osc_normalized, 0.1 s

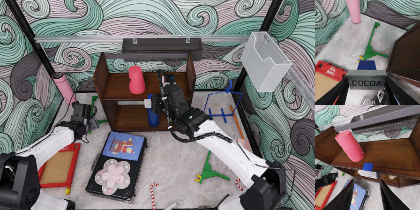R 378 -60 334, 84 33 -44, 23 -94 -26, 57. L 389 298 142, 62 26 -74, 42 -91 4, 72. Camera -127 -54 880, 65 0 -76, -1 -100 -1

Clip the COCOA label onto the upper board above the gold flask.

[-0.074, -0.098, -0.124, -0.003, 0.121, -0.032, 0.06, -0.056, -0.144, 0.053, 0.008, -0.055, -0.049, 0.39]
